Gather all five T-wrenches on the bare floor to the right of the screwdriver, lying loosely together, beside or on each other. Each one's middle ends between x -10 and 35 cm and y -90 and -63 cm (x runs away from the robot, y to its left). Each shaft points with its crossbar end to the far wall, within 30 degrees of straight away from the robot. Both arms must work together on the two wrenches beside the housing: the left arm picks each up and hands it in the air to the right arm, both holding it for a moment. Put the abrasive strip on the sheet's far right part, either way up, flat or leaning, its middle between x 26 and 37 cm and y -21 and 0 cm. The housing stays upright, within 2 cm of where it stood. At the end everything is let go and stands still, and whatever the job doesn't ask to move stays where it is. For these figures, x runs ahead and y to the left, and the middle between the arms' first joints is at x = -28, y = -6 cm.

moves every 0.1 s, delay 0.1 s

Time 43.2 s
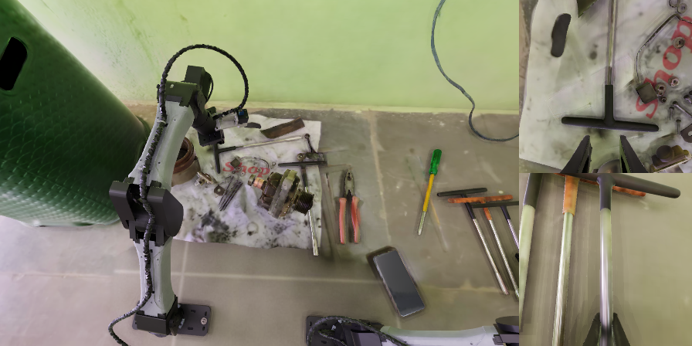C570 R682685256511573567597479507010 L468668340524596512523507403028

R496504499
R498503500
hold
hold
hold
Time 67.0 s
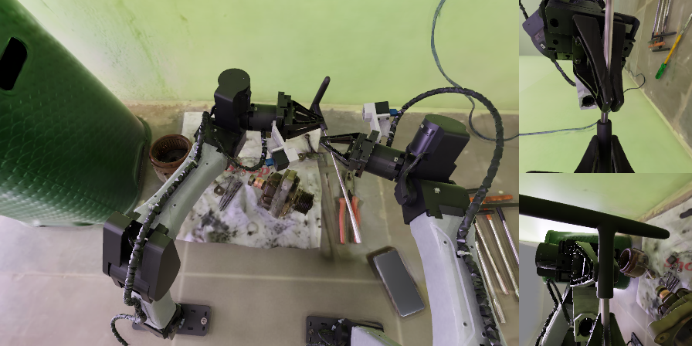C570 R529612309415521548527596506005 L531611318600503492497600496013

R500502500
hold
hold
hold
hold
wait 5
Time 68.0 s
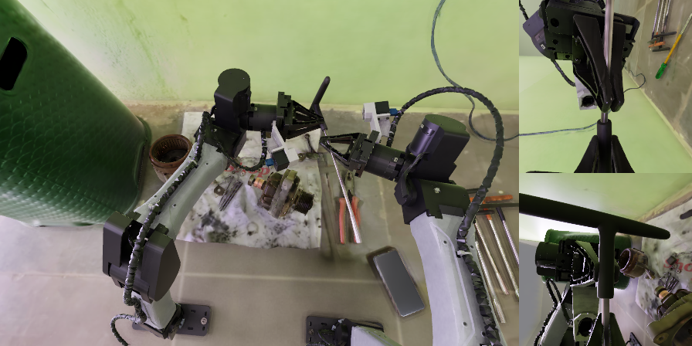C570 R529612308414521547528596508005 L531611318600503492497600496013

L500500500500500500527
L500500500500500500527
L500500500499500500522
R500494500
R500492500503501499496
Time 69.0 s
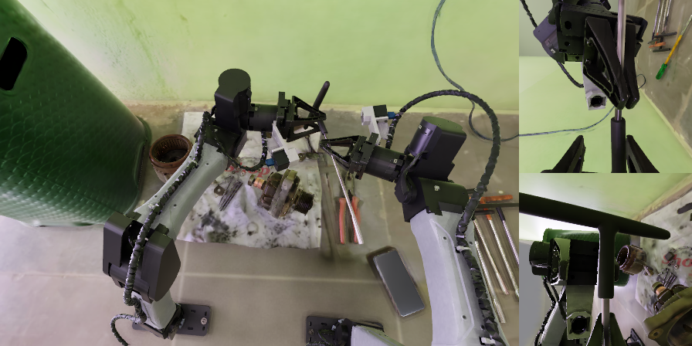C570 R533615307414522546527596503005 L532611318600503492497600496039

R564493496511506489496 L498500502499499500500
R566503507514507484496 L496500503498498500500
R565517514514507481496 L494499505495496501500
R567523517513508479496 L492499507493494502500
R571522515513509476496 L487498510489491503500
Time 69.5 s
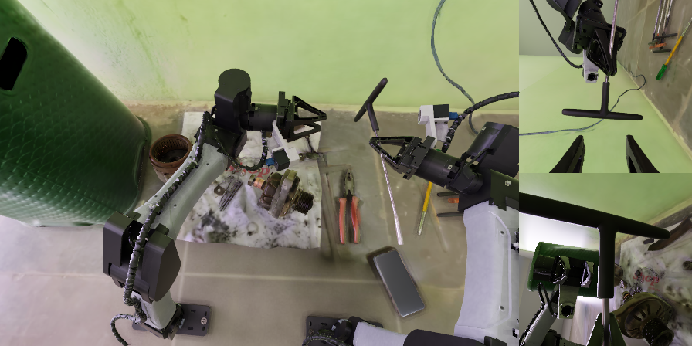C570 R558615310425527560542590511005 L532611318600503492497600494039

R574520513514509474496 L482497513486489504500
R575518508513509473496 L478494514484487504500
R575519505511508472496 L476493514483486504500
R575522500509507472496 L476494513481485504500
R576523497507506472496 L476497513480485504500
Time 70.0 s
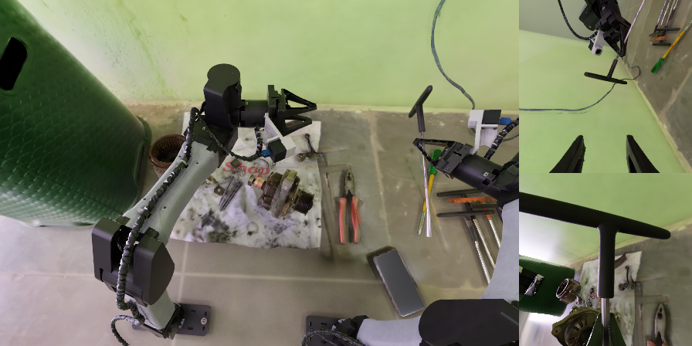C570 R589624314444537574568572515005 L526610323600506504495598479039

R575524491505506473496 L475499512479484505500
R574525487503505473496 L474501512479484505500
R572525481502504474496 L473502511479484504500
R571525478501504474496 L472501510480484504500
R570526473499503474496 L472501508480484503500
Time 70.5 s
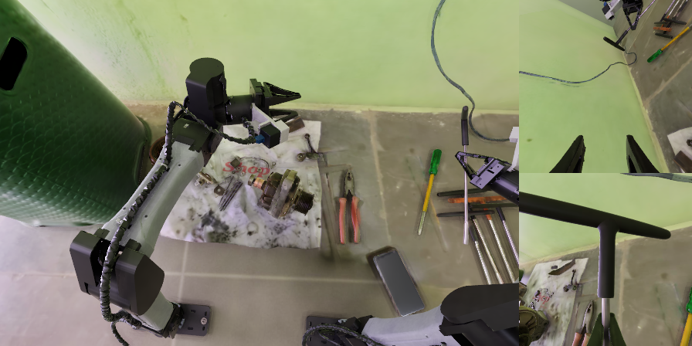C570 R619635310465547581588546511005 L518608328597512519497590457039

R568527470498503475496 L471501507480484503500
R566528467496502476496 L471502505480484503500
R563529463495501477496 L471503504480484503500
R561529459494500478496 L472504503481485502500
R558529455493500479496 L473503502483485502500
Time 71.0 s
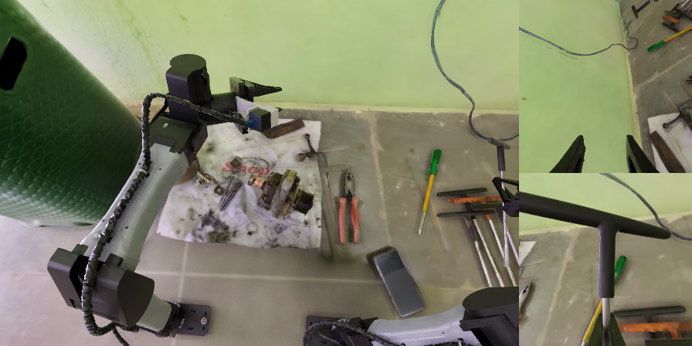C570 R647646297486556582598518504005 L508608331592520533504579439039

R554530451492500480496 L474503501484486502500
R551531449491499481496 L475503500486487502500
R548531446490498482496 L477503499487488502500
R546532445489498483496 L479503499488489501500
R541533448489498485496 L481502498490490501500
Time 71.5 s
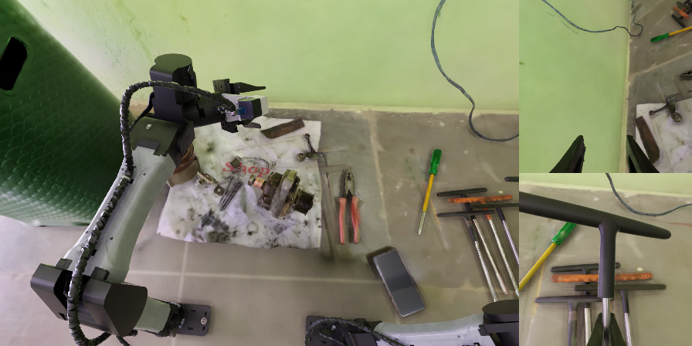C570 R672659275505565576599489502005 L500609332586529543514567427039

R537535452490498487496 L482501498491491501500
R531538466492498491496 L484500498493493501500
R526540478494498493496 L486500497494494501500
R520538491496498496496 L488499497495495501500
R515534500498499498496 L490496497497496501500
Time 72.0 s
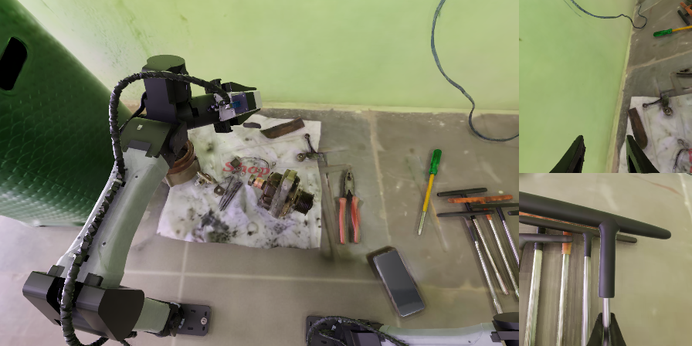C570 R684672261514570570597477504005 L497611332583533546519560422039

R512528504 L492495497499497501500
R509524504 L493492497
R507518504 L494491497
R505514503 L494491497
R502509503 L494490497
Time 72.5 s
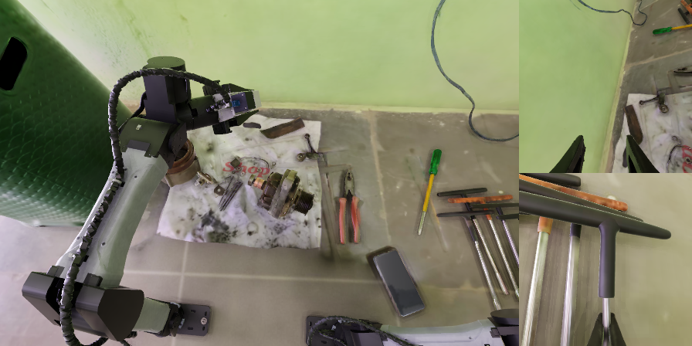C570 R688683261515571569597475505005 L496612332581535546520557421039

R500506503 L495491498
R499505503 L497494499
R498505502500500503496
R497505502500500503496 L500502500
R497505502500500503496 L500503500
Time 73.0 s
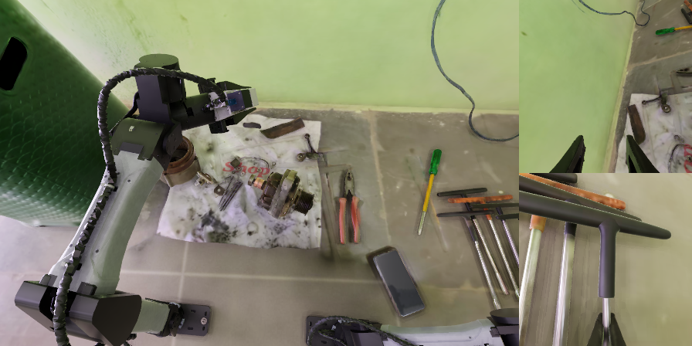C570 R689684261515570570596473505005 L494609331581534548522559422039

R497502501500501503496 L500502500
R498500501 L500502500
L500502500
L500502500
L500502500
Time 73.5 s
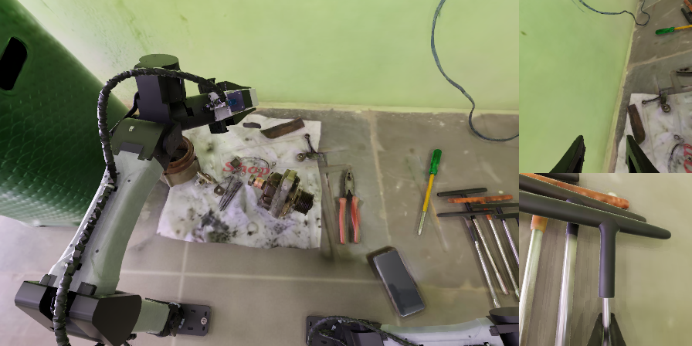C570 R689685262514571569597475505005 L494609331581534548521559422039

L500502500
L500502500
R500500499500500500524 L500502500
R500500499500500500524
R500501499500500500518 L500502500
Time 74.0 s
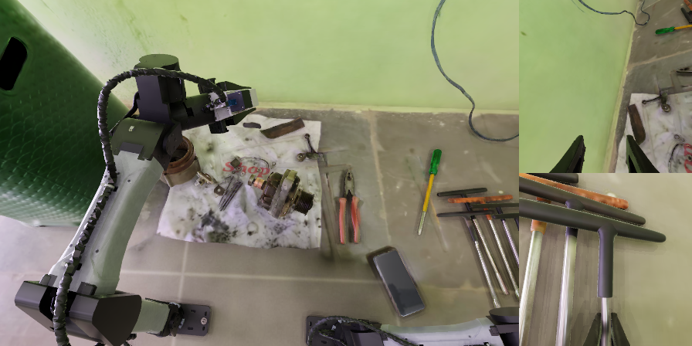C570 R689684262514570570597475505027 L494609331581534548521559422039

R498504499
R498505498 L500502500
R498505498
R496496496
R494488494
R486469491497501502500
R480449490496501502500
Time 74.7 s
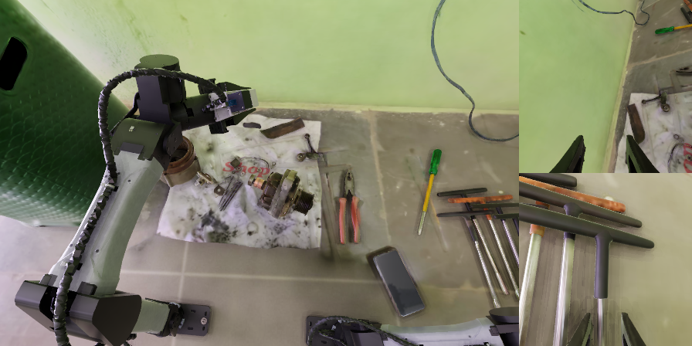C570 R689683262514570570597475505028 L494609331581535548521559422039

R470433497492505504500
R464425504488509506500
R460434508485511508500
R458449513484511511500
R464466508484511512500
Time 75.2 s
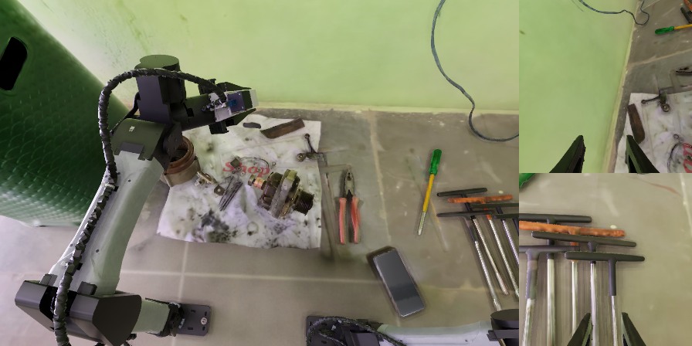C570 R679661265514576564598481501028 L494609331581535548521559422039

R471474500485512511500
R478479494488511508500
R483482491490509506500
R489483490492506503500
R494483491495504500500
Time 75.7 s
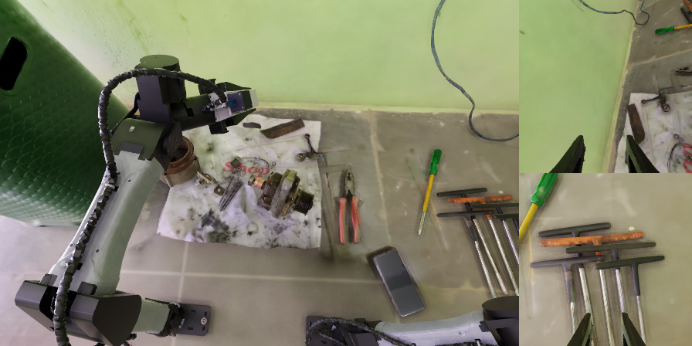C570 R670655268510584553600493494028 L494609331581535548521559422039

R495488494496502499500
R495494495496501500500
R495494495496501499500
R496494496497501499500
R498493497498501498500
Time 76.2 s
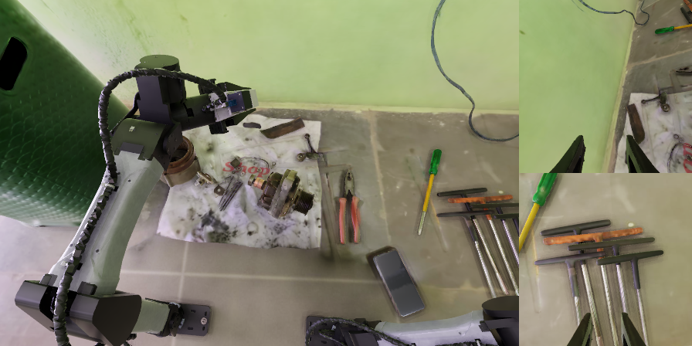C570 R669653267510586550599493492028 L494609331581535548521559422039

R498493497
R498493498
R499496499
hold
R500503500
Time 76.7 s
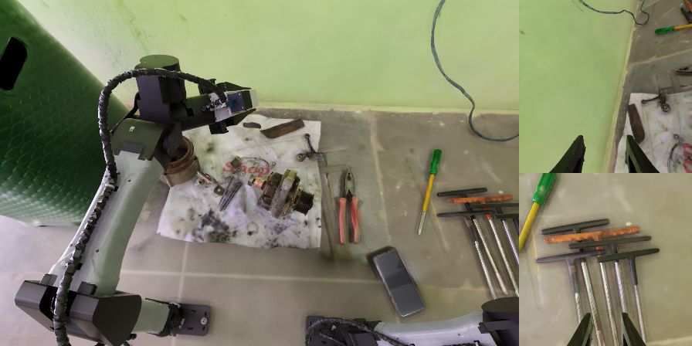C570 R669650267512586549599491491028 L494609331581535548521559422039

R500503501
R500502501
hold
hold
hold
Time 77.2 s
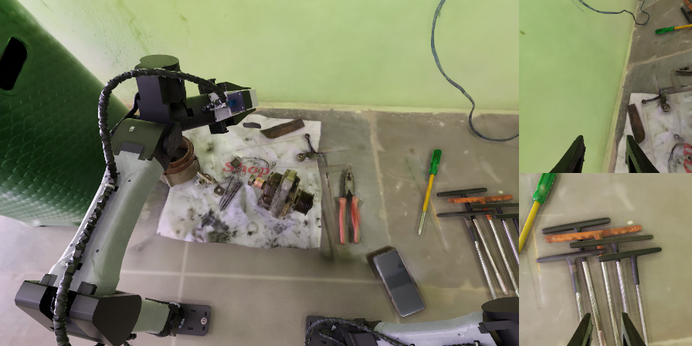C570 R668651266511587549599492491028 L494609331581534548521559422039

hold
hold
hold
hold
hold
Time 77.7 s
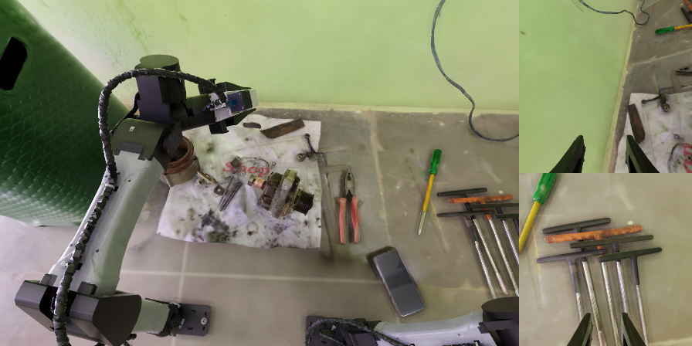C570 R668651267511587549599492491028 L494609331581534548521559422039

hold
hold
hold
hold
hold
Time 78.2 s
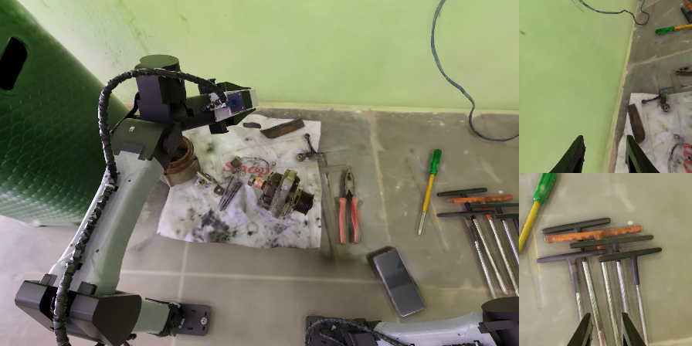C570 R668651267511587549599492491028 L494609331581534548521559422039

done
